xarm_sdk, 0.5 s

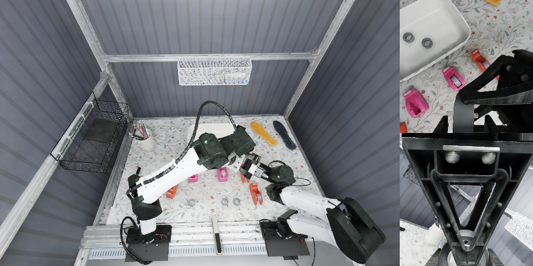R 219 -71 309, 33 89 33, 66 -46 59, 42. L 210 -58 330, 48 -34 -81, -57 -82 1, 35. Camera -121 66 886, 63 0 -77, -2 -100 -1
right.set_servo_cartesian([218.8, -71.1, 309.5, 61.2, -47.3, -178.2])
right.set_gripper_position(377)
left.set_servo_cartesian([210.0, -58.2, 329.9, 179.5, -36.3, -34.3])
left.set_gripper_position(312)

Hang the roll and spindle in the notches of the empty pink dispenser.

right.set_servo_cartesian([218.8, -71.1, 309.6, 61.2, -47.4, -178.1])
right.set_gripper_position(343)
left.set_servo_cartesian([211.9, -56.2, 328.1, 179.2, -36.5, -34.4])
left.set_gripper_position(317)
